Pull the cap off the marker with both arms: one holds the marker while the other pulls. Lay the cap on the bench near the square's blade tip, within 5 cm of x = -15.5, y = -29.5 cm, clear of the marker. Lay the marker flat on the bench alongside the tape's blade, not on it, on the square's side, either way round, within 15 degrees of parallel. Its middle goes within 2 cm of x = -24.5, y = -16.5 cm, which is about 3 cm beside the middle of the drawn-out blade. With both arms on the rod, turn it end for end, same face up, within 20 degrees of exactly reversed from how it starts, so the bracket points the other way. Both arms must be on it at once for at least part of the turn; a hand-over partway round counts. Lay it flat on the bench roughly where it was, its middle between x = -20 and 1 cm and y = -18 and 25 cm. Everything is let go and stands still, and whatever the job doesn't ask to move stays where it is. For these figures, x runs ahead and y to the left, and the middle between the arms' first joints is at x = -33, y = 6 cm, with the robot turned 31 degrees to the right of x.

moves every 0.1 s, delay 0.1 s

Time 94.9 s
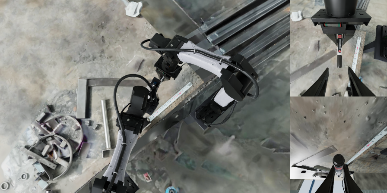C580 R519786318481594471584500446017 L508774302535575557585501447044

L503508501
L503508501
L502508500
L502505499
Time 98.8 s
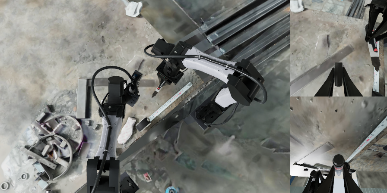C580 R521786312477593472579501439017 L491786314539576552581498442018

R510511487502513496490 L514488541504505501490
R511514486501514496490 L522488540504505500490
R509511492501511495490 L518489528503504500490
R508514494500509495490 L523491525503503500490
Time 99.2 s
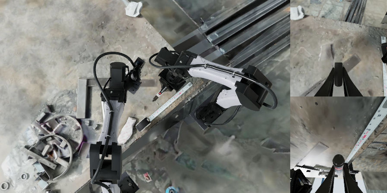C580 R523788307474593475573501431017 L496786326541575551579499439018

R507519495501508496490 L526491526502503500490
R509523492501508496490 L532492531502503501490
R509523494500507495490 L533500530502502501490
R508522497500506495490 L530507529503501501490
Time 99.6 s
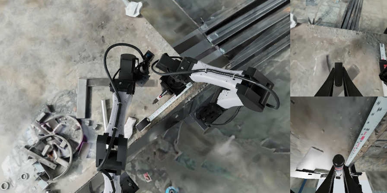C580 R523794304473593476568501427017 L506787333544575549575499434017

R507522499500504494490 L524510526502500501490
R508521499500503494490 L517517522
R508521499500502493490 L513520520503499501490
R506513500500501496490 L507524512502499501490
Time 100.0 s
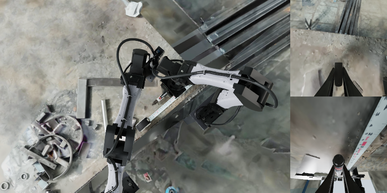C580 R524798304473593477566500424017 L514796338545575548574498433017

R503505500500500498490 L503525505500499501490
R502503501 L500512501500500501490
R502503501 L500504497500501500490
R503503502501500498514 L500501498500501500514
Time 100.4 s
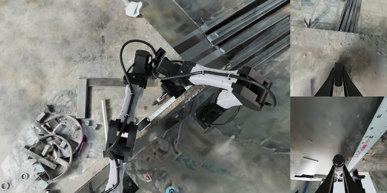C580 R524799303473593477565500424017 L515801339545575548574498433017

R503503502501500498512 L500501498500501500512
R502503502501500498510 L500501498499500501510
R503503502 L498501498
R503503502 L498500498
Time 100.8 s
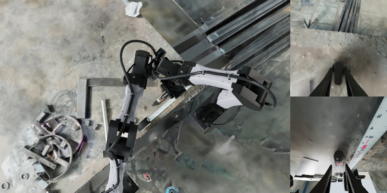C580 R524799303473593477565500424029 L516801339546575548574498432029

R503503502 L498501498
R502496502502500501500 L499486500503500501500
R502489502503500503500 L499470503506500500500
R502483502504500505500 L499457505508500500500
R503487502503501504500 L499453505509500499500
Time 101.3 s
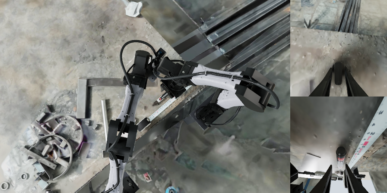C580 R523795304468592479565506424029 L516801339546574548574498432029

R505472506501501499500 L494430503509500500500
R507455510499500494500 L487413500508499500500
R496458513501500499531 L488421504509499500531
R494456521504499504531 L483420499510500500531
